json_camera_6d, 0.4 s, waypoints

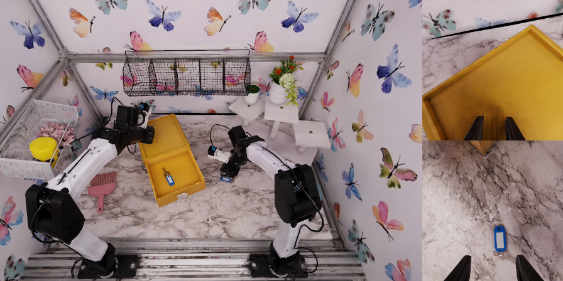R 61 129 912, -36 48 80, 39 -70 60, 45. L -253 -36 867, 17 -12 98, 97 19 -14, 21. Camera 893, 0 -62 -78
{"right": {"position": [0.061, 0.129, 0.912], "rotation": [-0.845, -0.532, -0.063, 0.394, -0.697, 0.600], "gripper": 0.045}, "left": {"position": [-0.253, -0.036, 0.867], "rotation": [0.170, -0.974, -0.152, 0.971, 0.192, -0.142], "gripper": 0.021}}

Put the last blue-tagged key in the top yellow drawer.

{"right": {"position": [0.061, 0.166, 0.975], "rotation": [-0.860, -0.490, -0.139, 0.324, -0.736, 0.594], "gripper": 0.046}, "left": {"position": [-0.257, -0.009, 0.879], "rotation": [0.187, -0.980, -0.061, 0.970, 0.194, -0.144], "gripper": 0.020}}
